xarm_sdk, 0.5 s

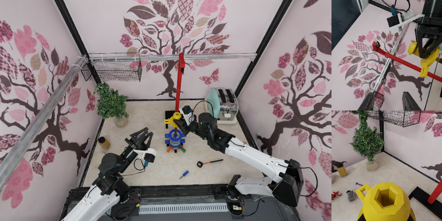R 299 -6 316, 67 70 -25, 72 -69 0, 28. L 189 140 368, 72 -64 26, -4 -42 -91, 35. Camera -127 63 894, 65 -1 -76, -3 -100 -1
right.set_servo_cartesian([299.2, -6.3, 315.5, -179.2, -75.3, 45.3])
right.set_gripper_position(270)
left.set_servo_cartesian([189.1, 139.6, 368.0, -74.0, -19.2, -137.1])
left.set_gripper_position(340)

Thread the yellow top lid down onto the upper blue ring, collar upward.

right.set_servo_cartesian([299.1, -6.4, 312.8, -179.2, -75.2, 45.3])
right.set_gripper_position(0)
left.set_gripper_position(349)
